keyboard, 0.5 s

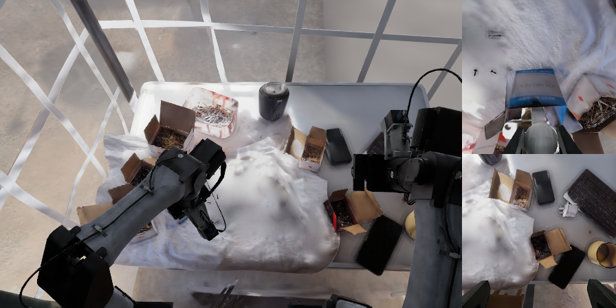R 288 600 272, 3 89 45, 100 -1 -4, 92. L -133 781 268, -19 98 8, -78 -10 -62, 31. Camera 903, -2 88 47, 100 2 0

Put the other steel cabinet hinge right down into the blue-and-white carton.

L> a1 f8 s1 k1 q1 l1 x31
